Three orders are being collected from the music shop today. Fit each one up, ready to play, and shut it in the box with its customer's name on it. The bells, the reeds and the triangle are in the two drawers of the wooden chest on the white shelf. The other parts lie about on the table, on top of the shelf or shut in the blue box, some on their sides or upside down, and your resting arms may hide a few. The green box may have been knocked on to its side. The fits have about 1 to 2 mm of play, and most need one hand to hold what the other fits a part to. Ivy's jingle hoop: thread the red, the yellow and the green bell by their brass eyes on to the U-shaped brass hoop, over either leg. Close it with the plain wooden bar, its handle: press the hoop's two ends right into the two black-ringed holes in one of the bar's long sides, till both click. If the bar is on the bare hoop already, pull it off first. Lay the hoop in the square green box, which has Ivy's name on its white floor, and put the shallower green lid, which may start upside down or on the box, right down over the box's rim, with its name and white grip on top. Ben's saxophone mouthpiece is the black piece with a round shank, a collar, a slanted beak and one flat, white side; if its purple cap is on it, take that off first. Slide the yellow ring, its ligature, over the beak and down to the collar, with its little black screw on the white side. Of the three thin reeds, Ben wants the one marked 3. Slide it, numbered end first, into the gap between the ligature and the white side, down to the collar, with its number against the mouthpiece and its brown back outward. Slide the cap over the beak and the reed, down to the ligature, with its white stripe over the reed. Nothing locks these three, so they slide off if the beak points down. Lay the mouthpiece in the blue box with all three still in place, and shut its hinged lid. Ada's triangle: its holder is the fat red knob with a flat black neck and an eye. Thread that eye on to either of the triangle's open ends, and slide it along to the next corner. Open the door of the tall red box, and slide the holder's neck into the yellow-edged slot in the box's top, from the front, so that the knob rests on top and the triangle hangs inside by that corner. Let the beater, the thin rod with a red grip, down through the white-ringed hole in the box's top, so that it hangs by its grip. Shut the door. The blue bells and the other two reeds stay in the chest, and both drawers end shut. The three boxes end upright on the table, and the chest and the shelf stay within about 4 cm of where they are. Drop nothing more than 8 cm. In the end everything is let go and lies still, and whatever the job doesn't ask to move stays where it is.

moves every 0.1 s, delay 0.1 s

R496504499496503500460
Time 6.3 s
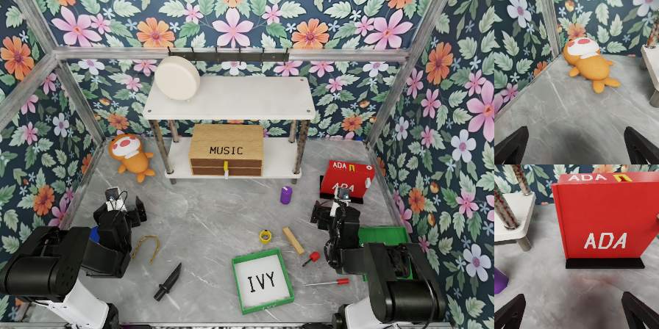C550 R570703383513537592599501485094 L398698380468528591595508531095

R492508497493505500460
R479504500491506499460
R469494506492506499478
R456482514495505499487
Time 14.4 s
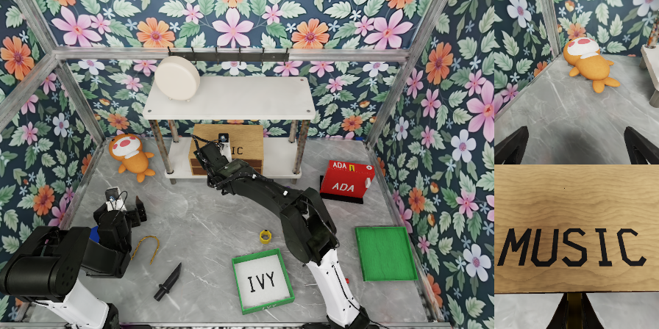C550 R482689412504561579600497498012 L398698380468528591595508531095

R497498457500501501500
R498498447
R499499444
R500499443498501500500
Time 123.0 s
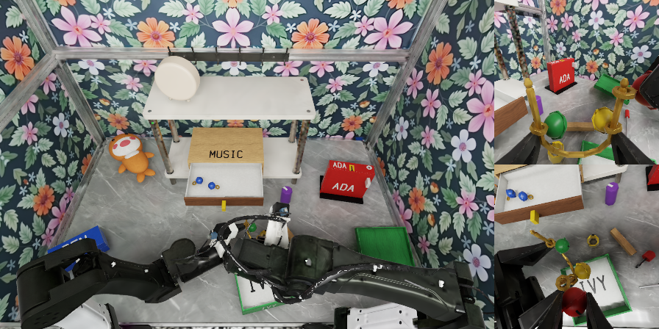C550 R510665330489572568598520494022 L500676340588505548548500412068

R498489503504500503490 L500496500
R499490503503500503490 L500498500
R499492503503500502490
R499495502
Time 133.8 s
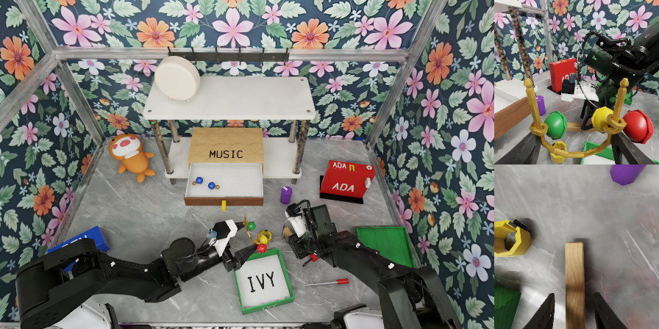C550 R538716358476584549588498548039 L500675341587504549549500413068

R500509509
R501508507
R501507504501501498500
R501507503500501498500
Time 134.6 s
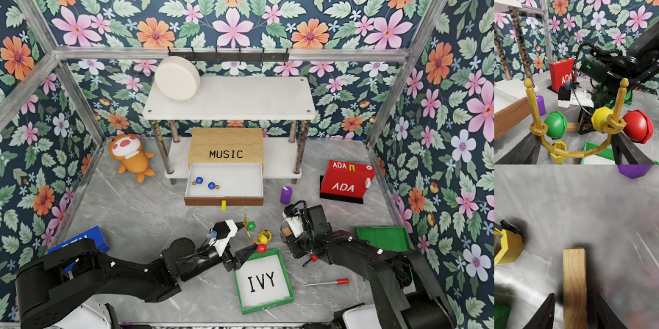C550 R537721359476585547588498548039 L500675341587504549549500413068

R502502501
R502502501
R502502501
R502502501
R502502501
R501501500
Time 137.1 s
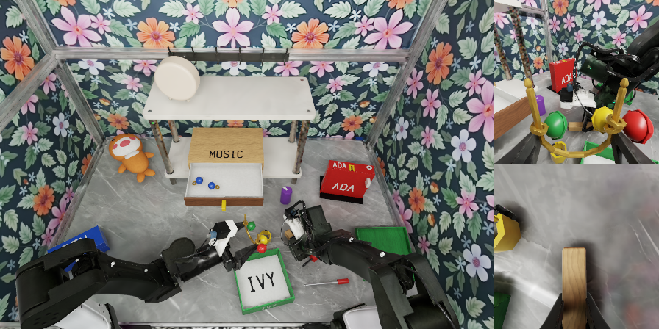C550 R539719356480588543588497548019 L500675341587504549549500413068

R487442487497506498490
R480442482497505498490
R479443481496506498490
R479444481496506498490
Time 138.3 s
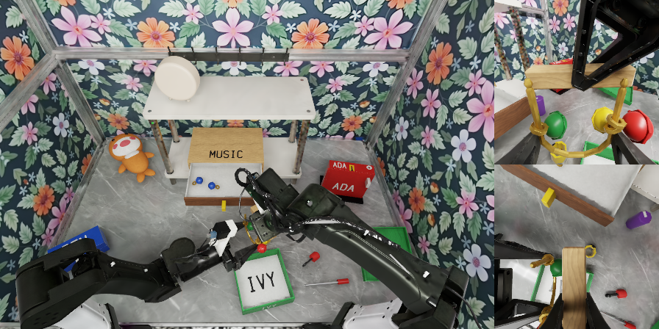C550 R508664346478587545586496551019 L500675341587504549549500413068

R481474494502502502490
R494496496
R501506497500502499490
R505504499
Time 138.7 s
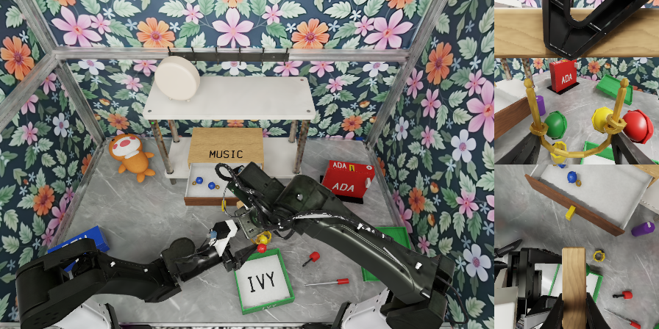C550 R501657344476586545585497552019 L500675341587504549549500413068

R505501500
R503494501502502502490
R503493501503502502490
R503493501502502502490
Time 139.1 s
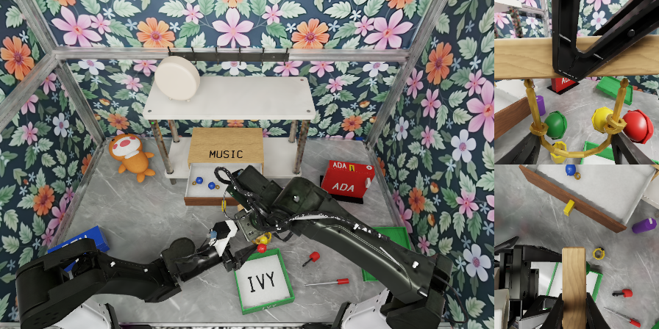C550 R502659343477587544586496552019 L500675341587504549549500413068

R503495501
R501498500
hold
hold
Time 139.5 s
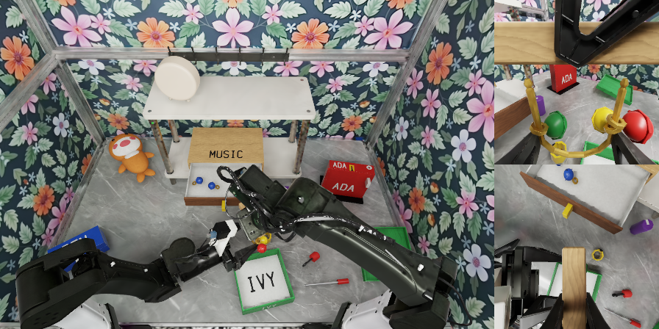C550 R502658344476586546586497550019 L500675341587504549549500413068

hold
R500503499501500499490
R500505497502500497490
R500505497502500498490
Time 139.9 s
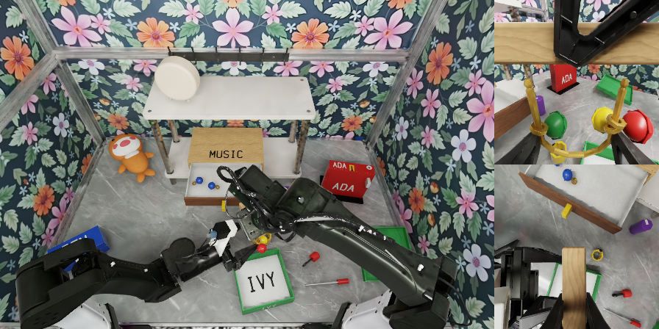C550 R502658344477585547587496550019 L500675341587504549549500413068

R500503498
hold
hold
hold
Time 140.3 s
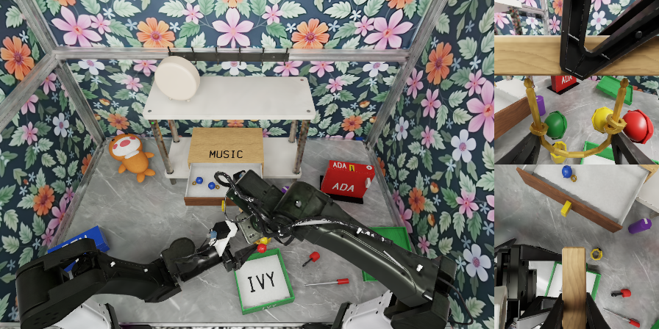C550 R502659343478585548586494550019 L500675341587504549549500413068

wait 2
R499501500498500502490
R498501500497500504490
R498502500497500504490
R499503500498500503490
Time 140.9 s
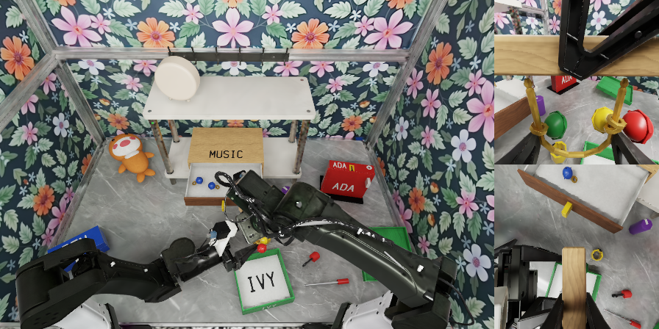C550 R502659343477585548586495550019 L500675341587504549549500413068

R500504501
R499505501
R498505501
R498505501
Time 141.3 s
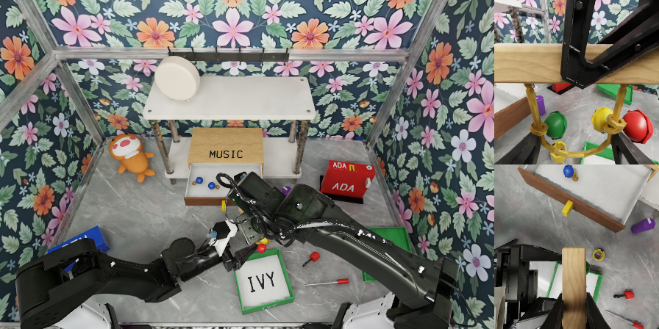C550 R502661343477585547586496550019 L500675341587504549549500413068

R498506501
R497508501
R497508501
R498509500 L500497500
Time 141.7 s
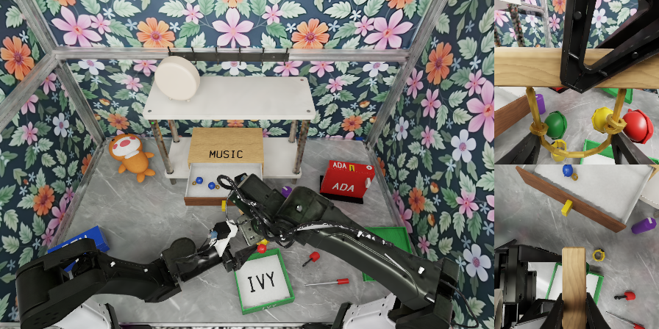C550 R502662343477585548587496550019 L500676341587506549549500413068

R498510499 L500496500
R498511499497499501490 L500496500
R498511498497499500490 L500495500
R498510498496499500490 L500495500
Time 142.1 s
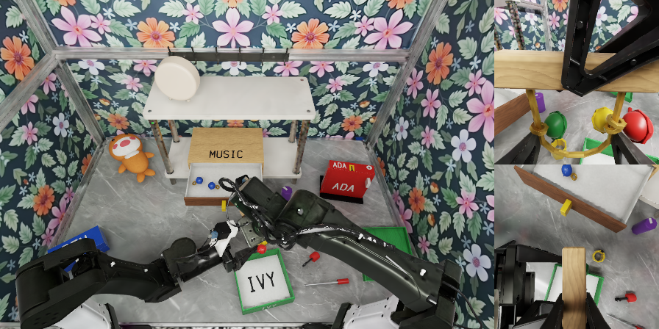C550 R502663343476584549587496550019 L500677341587507549549500413068

R498510498496499499490 L500495500
R498509498496499499490 L500495500
R498509498496499499490 L500495500
R498510498496499499490 L500495500
R498510498496499499490 L500495500
R498509499496499499490 L500495500
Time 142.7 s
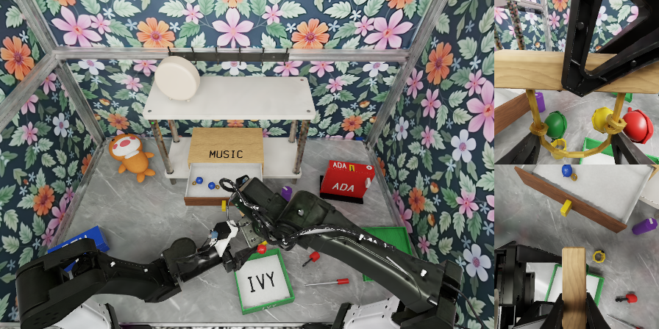C550 R502663343475583549587496550019 L500677341587507549549500413068

R499508499496500499490 L500494500
R499507499497500498490 L501494500502500498490
R499507499497500498490 L501493500502500498490
R500506498 L501492500502500498490
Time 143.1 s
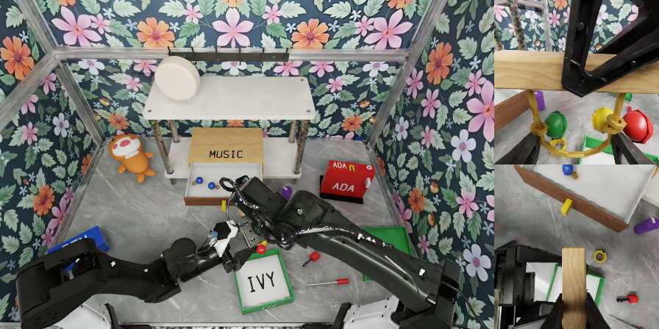C550 R502664343475584548587497550019 L500678341587508549549499413068

R500505498 L501491500503500497490
R500504498 L501492500503500498490
R503500496496500497490 L501492500503500498490
R507496493495500496490 L501492500503500498490
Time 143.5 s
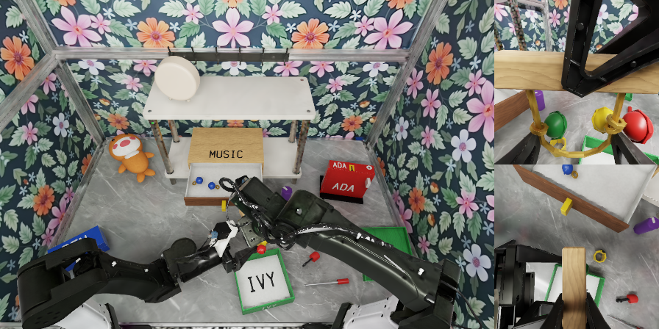C550 R502664343475584548587497550019 L500678341587507549550499413068

R506484495496500496490 L501492500503500498490
R506473497497500498490 L501497500
R504473500500501500490 L501505500
R502479502502501502490 L501512500496500505490
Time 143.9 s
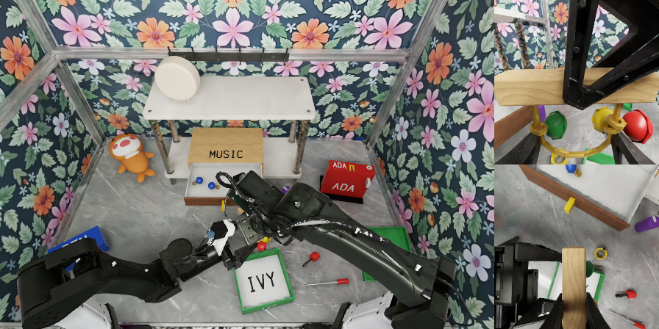C550 R502661342476586544586497551019 L500672341587498550550500413068

R502489502502501502490 L500519499495500507490
R501492501 L500519500495500507490
R501495500 L500519500495500507490
R502495501 L500519500495500506490
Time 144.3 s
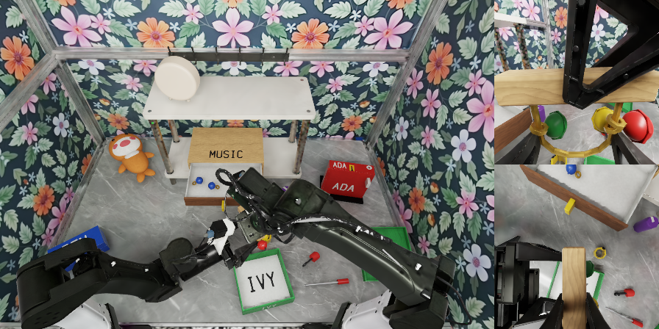C550 R502660342477587544586497551019 L500671341587497550550500413068

R501494501 L500517500496500506490
R501491501503501502490 L499514500497500504490
R500489501503501503490 L499512500497500504490
R500489501503501503490 L499511500497500503490
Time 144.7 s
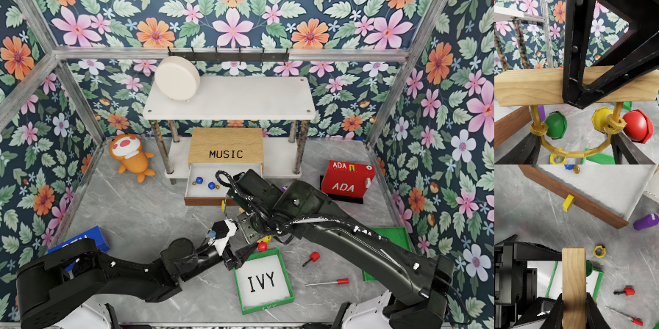C550 R502662342478587543586497551019 L500673341587500549549500413068

R500489501503500503490 L499511500497500503490
R500489501503500503490 L499510500498500503490
R500489501503500503490 L499510500498500503490
R500489501503500503490 L499510500498500503490
R500489501503500503490 L499510500498500503490
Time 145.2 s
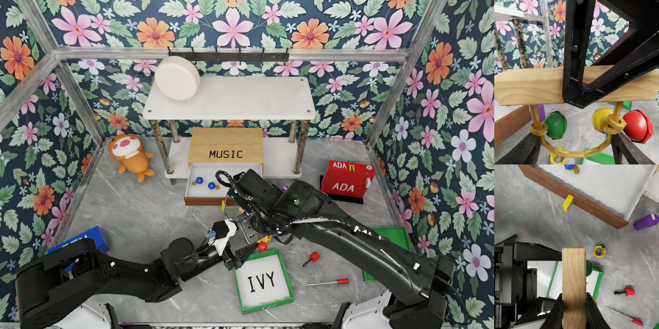C550 R502661342478587544586497551019 L500673340587501549549500413068

R500490501502500502490 L499509500498500502490
R499494502 L499502501
R499501501 L500494501
R500506500 L501492501502500497490
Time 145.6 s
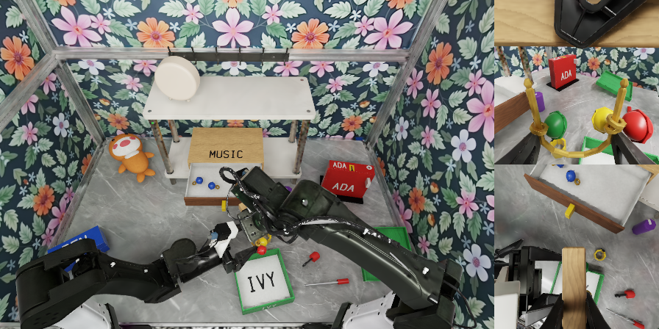C550 R502657343474585546586499551019 L500677340587507549549500413068

R500506500 L501492500502500497490
R500506501 L501491500502500497490
R500506501 L501491500502500497490
R501505500 L501492501501500497490
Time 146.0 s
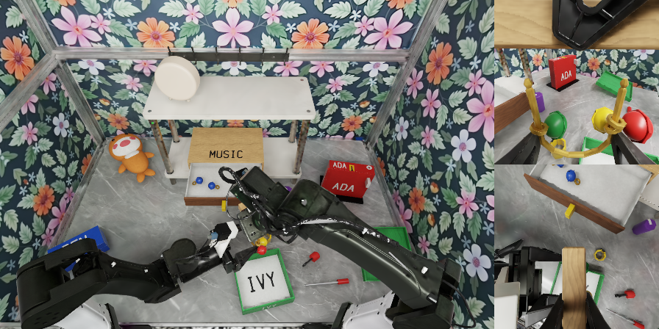C550 R502658343474585546586499551019 L500677340587506549549500413068

R501503499 L501494501
R502502499 L501496501
R502501499 L501498500
R502501499
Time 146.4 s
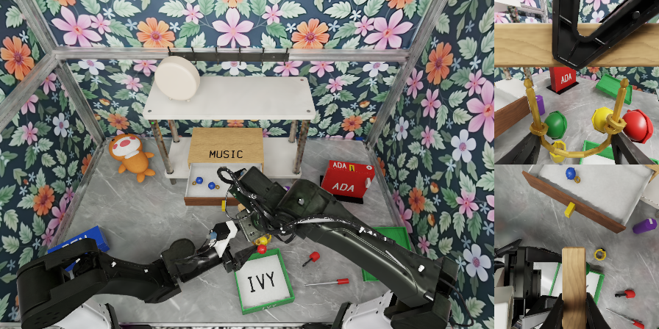C550 R502659343475586545586498551019 L500676340587504549549500413068

hold
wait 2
R500502500501501499490
R500503499502501497490
R501503500502501497490
